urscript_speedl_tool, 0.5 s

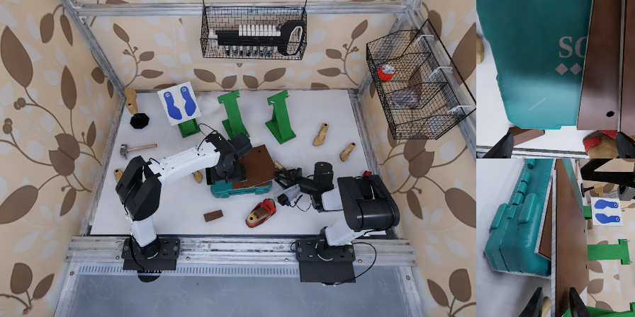R 130 881 382, -82 35 46, -16 -90 40, 25. L -61 848 355, 1 100 1, 99 -1 11, 91. Camera 947, -2 88 47, 100 2 0

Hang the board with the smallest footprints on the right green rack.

speedl(in_tool([-0.001, 0.000, 0.001, 0.00, 0.00, 0.00]), a=5) # right
rq_move(187) # right
speedl(in_tool([0.000, 0.000, 0.000, 0.00, 0.00, -0.01]), a=5) # left
rq_move(8) # left
